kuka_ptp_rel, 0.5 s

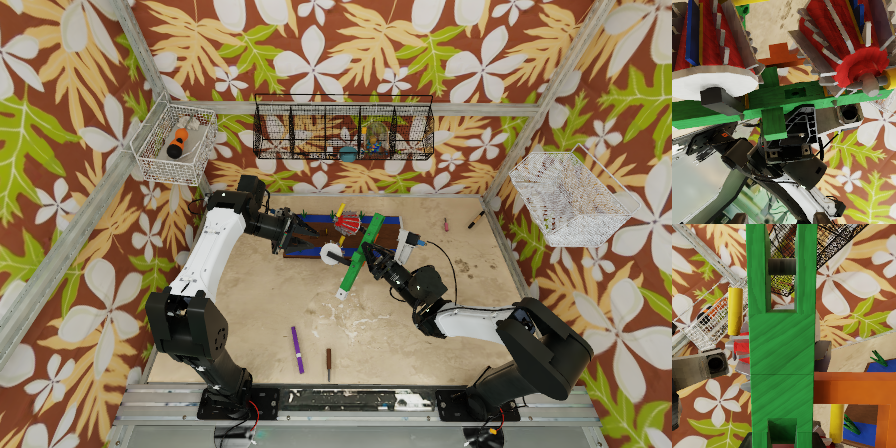R joints 39 88 31 67 -2 46, 333 -24 237, 74 65 14, 54 -46 -71, 22. L joints -6 95 96 -75 62 -44, 315 120 290, 2 -89 -45, 47 -39 79, 32. Camera -109 64 874, 63 0 -78, 0 -100 1

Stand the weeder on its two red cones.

R: PTP_REL {A1 0.14, A2 -0.10, A3 -0.10, A4 0.00, A5 0.14, A6 -0.04}
R: GRIP(0.0)
L: PTP_REL {A1 -0.07, A2 -0.07, A3 0.09, A4 -0.04, A5 -0.01, A6 -0.24}
L: GRIP(32.6)
